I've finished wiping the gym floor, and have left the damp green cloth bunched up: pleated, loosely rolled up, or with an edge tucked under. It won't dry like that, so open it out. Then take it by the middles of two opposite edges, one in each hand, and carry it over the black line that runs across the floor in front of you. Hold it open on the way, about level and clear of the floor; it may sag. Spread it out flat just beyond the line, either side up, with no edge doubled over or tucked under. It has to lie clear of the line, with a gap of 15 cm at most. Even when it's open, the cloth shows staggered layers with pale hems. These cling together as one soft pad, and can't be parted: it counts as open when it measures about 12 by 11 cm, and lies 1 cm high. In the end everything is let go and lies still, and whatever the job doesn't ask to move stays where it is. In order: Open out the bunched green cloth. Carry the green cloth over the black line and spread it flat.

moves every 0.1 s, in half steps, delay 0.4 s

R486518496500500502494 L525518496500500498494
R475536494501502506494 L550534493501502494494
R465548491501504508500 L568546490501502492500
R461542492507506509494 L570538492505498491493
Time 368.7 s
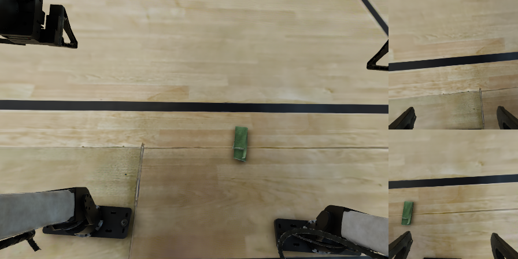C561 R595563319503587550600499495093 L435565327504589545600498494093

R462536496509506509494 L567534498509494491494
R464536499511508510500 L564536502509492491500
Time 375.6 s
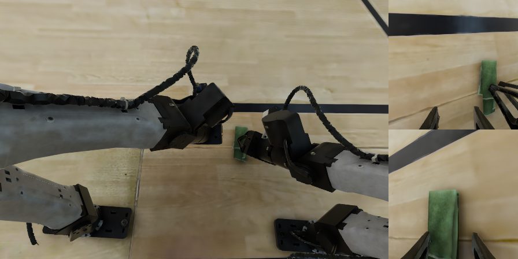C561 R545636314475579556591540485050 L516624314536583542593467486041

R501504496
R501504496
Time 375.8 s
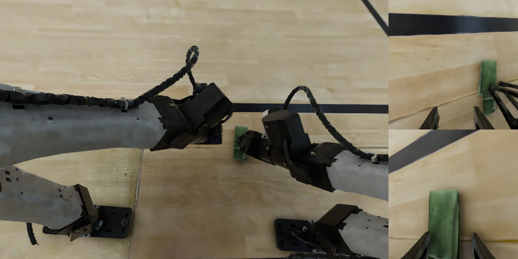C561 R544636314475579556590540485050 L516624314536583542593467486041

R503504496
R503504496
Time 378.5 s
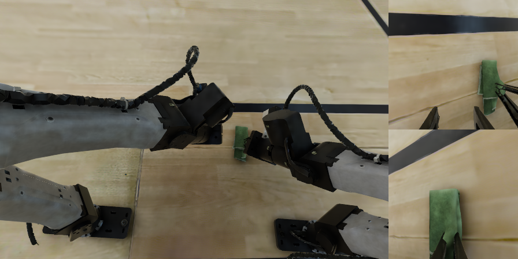C561 R544636314474579556590541485009 L516624314536583542593466486041

hold
R500472500499500492492
R498442500498500486492
R498428502498502484492
R492406511505502493492
R490396515509504497492
R492414513508504501492
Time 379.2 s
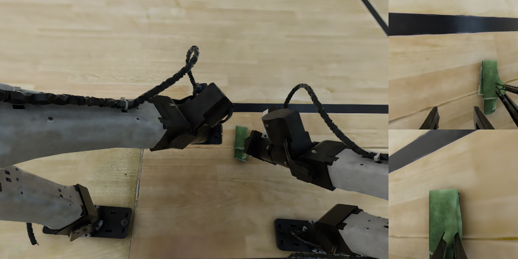C561 R544635313476581554591538484009 L516624314536583542593466486041

R488420514510502503492
R488428514509502505492
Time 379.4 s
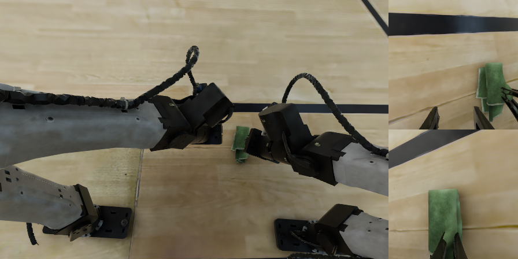C561 R544631312480584551593532484009 L516624314536583542593466486041

R489440517511502506492 L502500498
R489448521515502508492 L504500499
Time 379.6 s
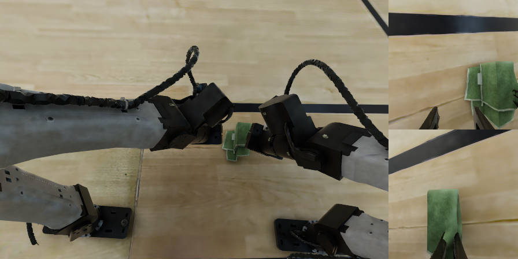C561 R544625312482584550594530484009 L516624314536583542593466486041

R518468517517502511492 L527502492
R545482513517502511492 L550504487
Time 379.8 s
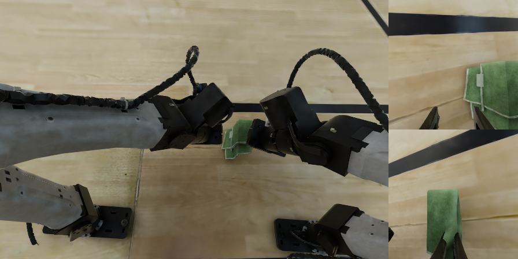C561 R544622312483585549594529483009 L516624314536583542593466486041

R557504509517502511492 L565498487
R553522508517496509492 L567488496505496497500
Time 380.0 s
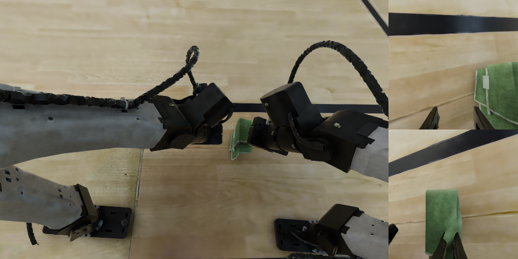C561 R544620311484586548595528483009 L516624314536583542593466486041

R537528512517492509492 L556484504507494497500
R513508520519490511492 L535486509507492497500
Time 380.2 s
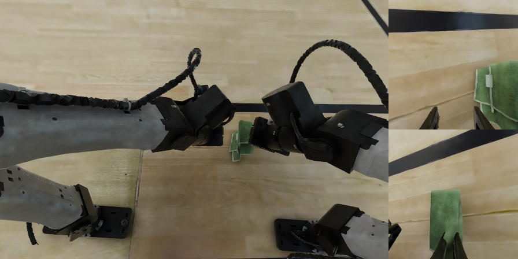C561 R546619311484586548594528482009 L518625312536584540593467486041

R502496529523488511492 L525488510506492499500
R497490536525488512492 L521488509506492499500
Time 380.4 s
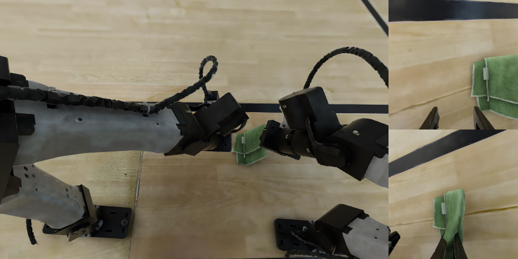C561 R554622309486586549594528478009 L524627310536585538593468484041

R501496533525492510492 L525486508506494499500
R500496530523492509492 L523488507504496499500
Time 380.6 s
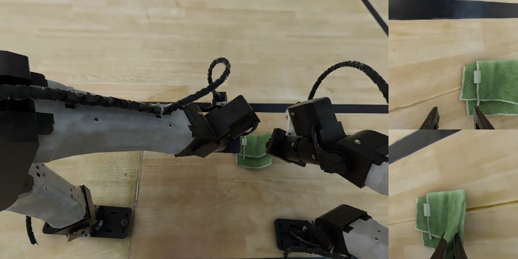C561 R560629306487588546594526476009 L529626309537584539593467484041

R497490534523492509492 L517488509504496499500
R492482537525494508492 L513488510504496499500
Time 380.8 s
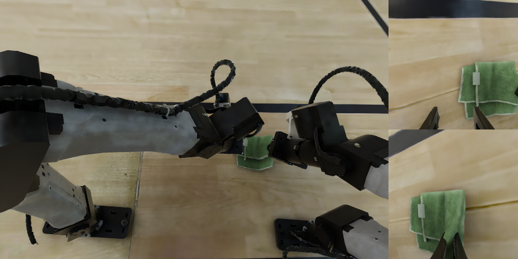C561 R560630307485588546594527478009 L529627309536585539593467485041

R492480537523494507492 L513488510504496499500
R493484533523494507492 L513488508506496499500
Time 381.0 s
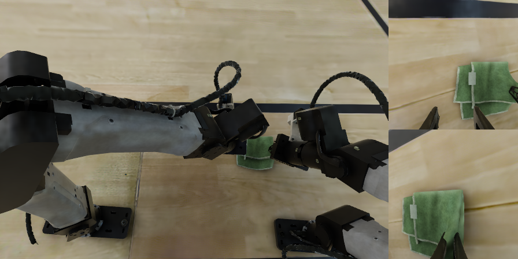C561 R562633306485588546594527478009 L532627309536584540593467485041

R495486532521496507492 L513488508506496499500
R498488530521496505492 L513488508506496499500
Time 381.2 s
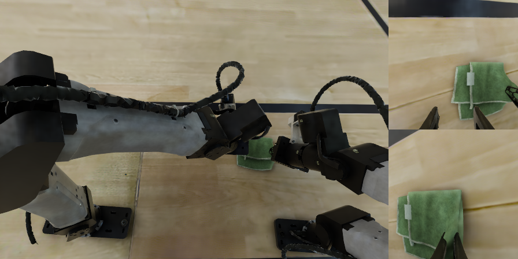C561 R563634306484587546593529479009 L532627309536584540593467485041

R495486532519496505492 L515486510504496499500
R495484532519496505492 L512486512504496499500
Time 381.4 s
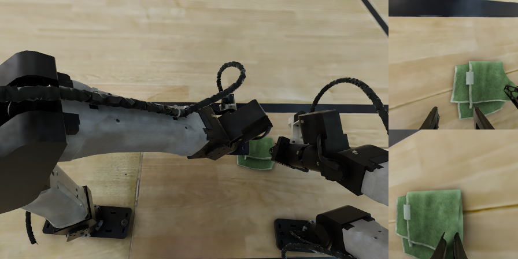C561 R563635306483587547594529480009 L533627309536584539593467485041

R494482529518496505492 L508486511504496499500
R492482527518498505492 L504488511504496499500
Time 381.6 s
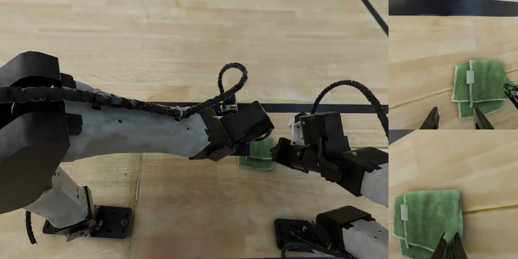C561 R564636306483586547594529480009 L533627308536584540593467485041

R492480525518498505492 L504488511504496501500
R492480525518498505492 L504488511506496501500
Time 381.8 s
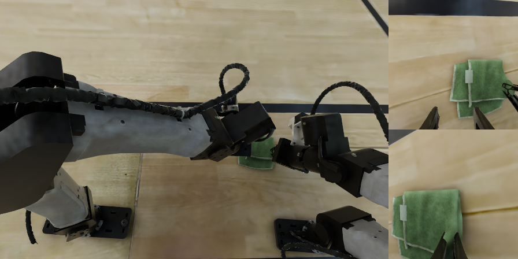C561 R564636307483586548593530480009 L534627308536584540593467485041

R492480525516498504492 L505490509
R493482523516498504492 L501494506
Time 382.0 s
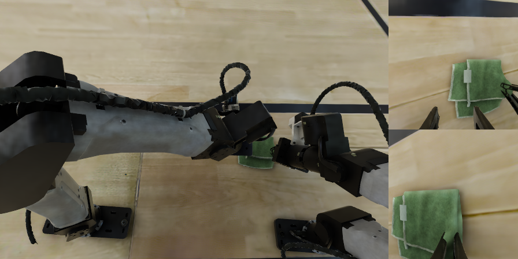C561 R564636307482586548593530481009 L534627308536584540593467485041

R495482521514498504492
R495484518510498503492
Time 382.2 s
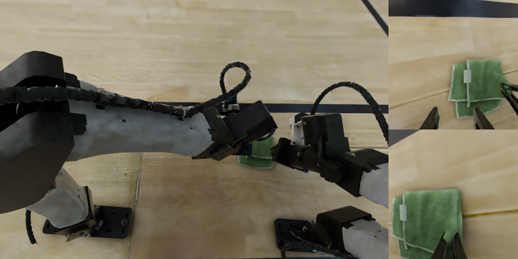C561 R564636307482585549593530481009 L535626309536584540593467486041

R496488512508500503492
R497492508
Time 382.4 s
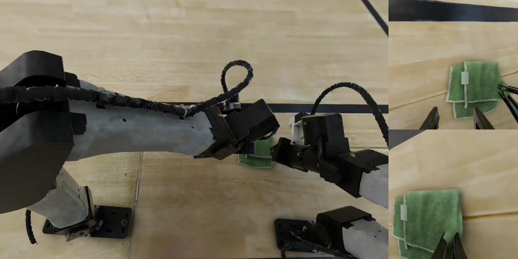C561 R564636308482585550593531482009 L535625309536583542593467486041

R499496504
hold
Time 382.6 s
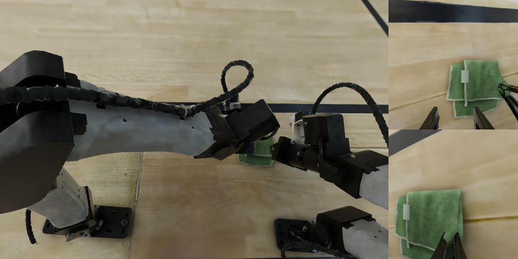C561 R564635309481583552593532483009 L535625309535583542594467486041

hold
hold
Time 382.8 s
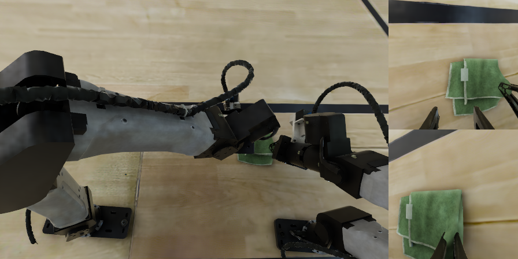C561 R564635310481582554593533484009 L535625310535583543594468486041

hold
R494492499499500506492 L504514511497506491500
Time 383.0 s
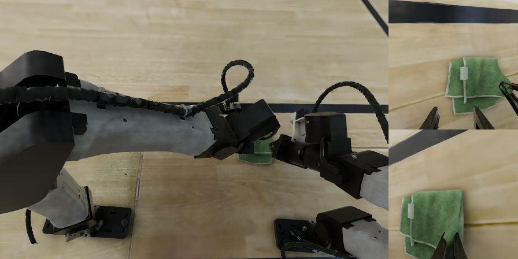C561 R563634310480581555593533484009 L535625310535583543594468486041

R490484501501500510492 L511526522496510483500
R480476501502500516492 L514538526493516477500
R473474502501500518492 L514542526493518477500
R471476504499500518492 L519532519495520477500
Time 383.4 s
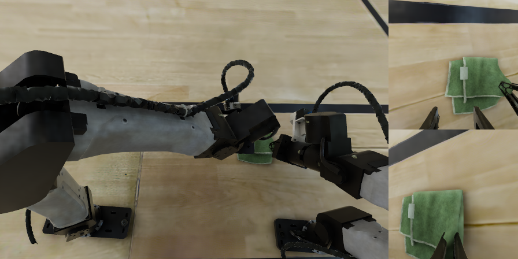C561 R563634310480581555593534484009 L535625310535583543594467486041

R477482503498502514492 L525520508499518482500
R485484504499502510492 L520516499500514486500
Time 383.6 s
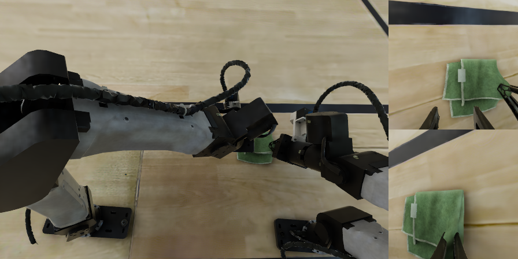C561 R563633310478580556592536485009 L535627311538582542592464486041

R489486504499500506492 L515516494501512490500
R491486505 L507520493501508494500
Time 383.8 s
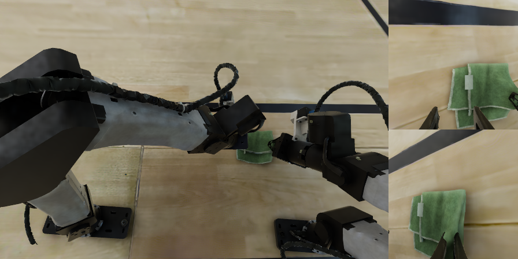C561 R561632310475579556591540485009 L535631314542582539591461485041

R493486505 L503522494501508496500
R493488505 L503516496501506496500
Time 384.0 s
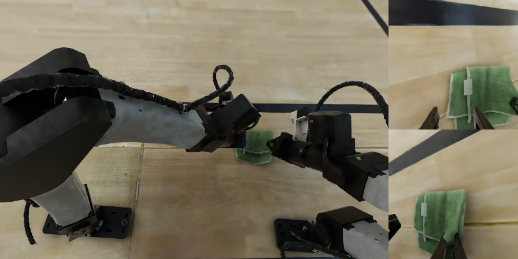C561 R560631310473578556589542484009 L536632315546580538589457483041

R495490503 L501518496501506496500
R496496501 L501518494499506496500
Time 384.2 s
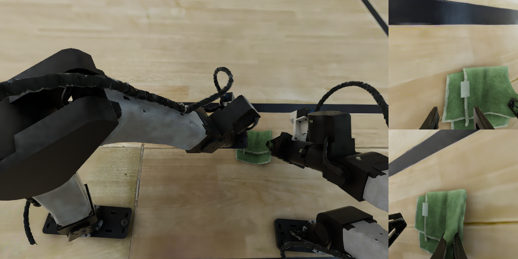C561 R560631310472578556589543484009 L537634315548579537588456482041

L499516494498506498500
L499512494498506498500
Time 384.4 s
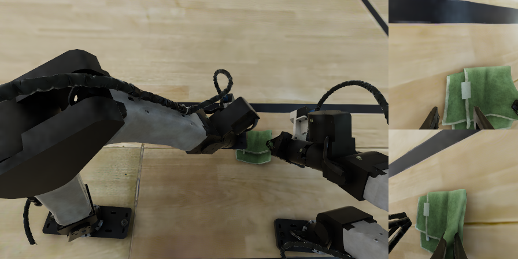C561 R560630311472578556589544484009 L537635315548579537588455482041

L499508494500506498500
L499508494500506498500
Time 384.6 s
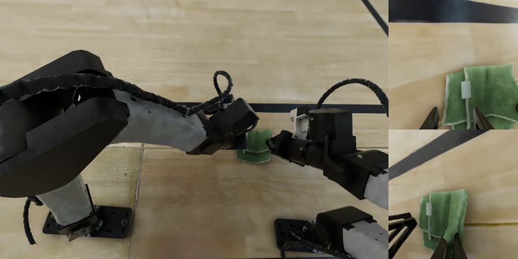C561 R559630311471578556588544484009 L538635315549579537587455482041

L499508494500506498500
L497508493500506498500
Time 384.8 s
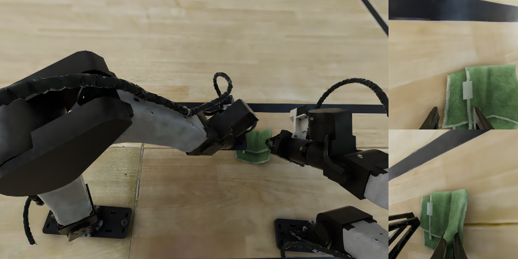C561 R559630311471578556588544484009 L538636315549579537587455482041

L497508493
L500502498
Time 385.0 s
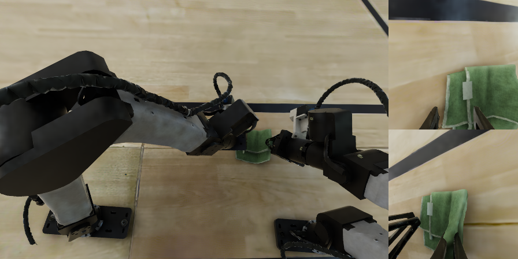C561 R559630311471578556588544484009 L538636315549579537587455482041

hold
hold
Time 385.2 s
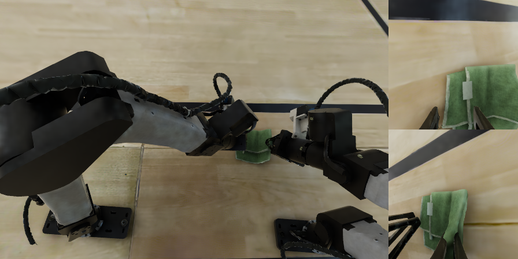C561 R559630311471578556588544484009 L538636315549579537587455481041

hold
hold
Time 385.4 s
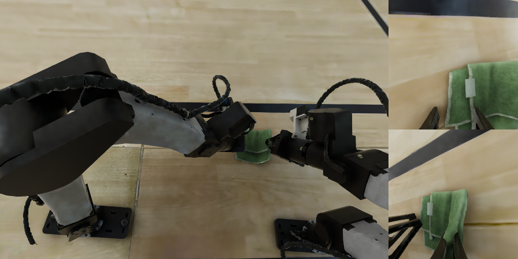C561 R559630311471578556588544484009 L537637314550579536587454479041

hold
hold
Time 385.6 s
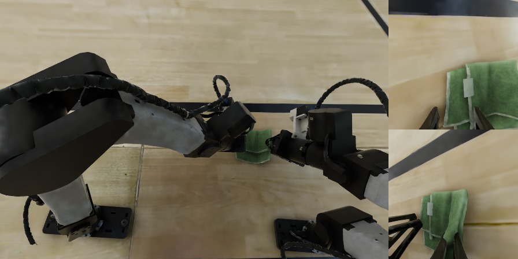C561 R559630311471578556588544484009 L538637314551578536586454479041

L498502500498500500479
L498504500498500500479
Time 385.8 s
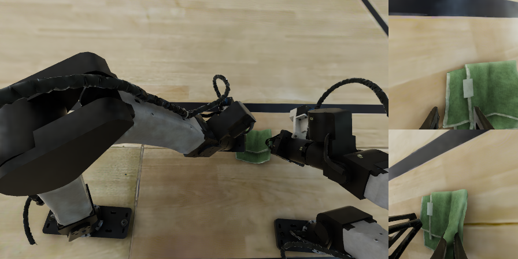C561 R559630311471578556588544484009 L538637314551578536586454479041

L498506500500500500477
L500506498500500500487
L502506498500500500485
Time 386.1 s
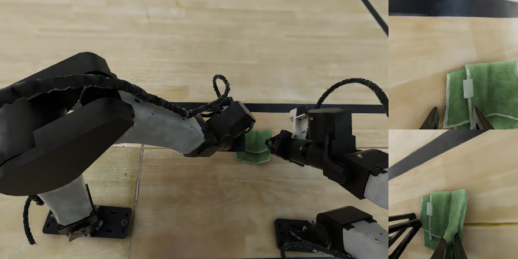C561 R559630311471578556588544484009 L538637315551578536586454479032

L502506498500500500491
L502504500500500500492
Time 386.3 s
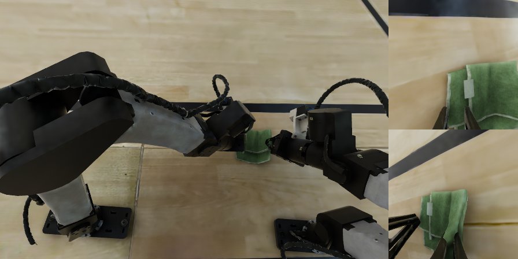C561 R559630311471578556588544484009 L537637315551579536586454479015

L500504500500498500492
L500504500500498502492
